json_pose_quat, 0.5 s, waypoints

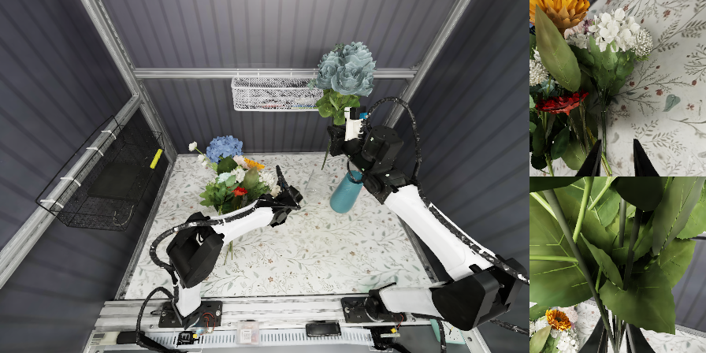R 456 -172 407, 95 32 -4, 32 -95 1, 17. L 361 57 109, 67 25 -70, -23 -83 -51, 29. Camera -51 59 790, 63 -1 -78, -2 -100 0
{"right": {"position": [0.456, -0.172, 0.407], "rotation": [0.108, -0.710, -0.118, -0.685], "gripper": 0.017}, "left": {"position": [0.361, 0.057, 0.109], "rotation": [0.211, -0.898, 0.205, -0.327], "gripper": 0.029}}

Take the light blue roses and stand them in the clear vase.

{"right": {"position": [0.457, -0.180, 0.415], "rotation": [0.098, -0.695, -0.102, -0.705], "gripper": 0.000}, "left": {"position": [0.366, 0.075, 0.089], "rotation": [0.310, -0.899, 0.164, -0.264], "gripper": 0.030}}
